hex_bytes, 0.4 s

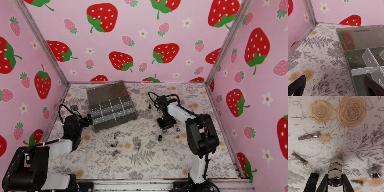R 131 848 429, 1 100 -2, 94 0 33, 25. L -389 787 486, -21 39 90, 98 2 22, 95. Camera 892, 0 78 63, 100 0 0

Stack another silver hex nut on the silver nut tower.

7F87F88087F47F87FD963800800800800800800000
